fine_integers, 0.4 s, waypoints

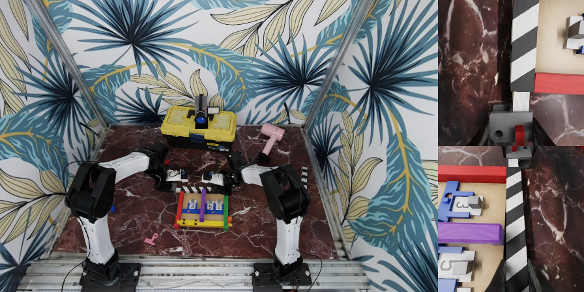R 330 -47 27, 2 70 -72, 100 0 2, 22. L 340 135 27, -1 -31 -95, -100 -3 2, 42. Camera -109 -63 898, 62 -1 -79, 0 -100 2
32978,-4716,2717,-17667,-17817,-7415,2168,33975,13543,2715,20784,-20104,3122,4180

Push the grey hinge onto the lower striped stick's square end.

32978,-4316,2717,-17588,-17490,-7432,1024,33972,11743,2715,20449,-20201,3294,3084
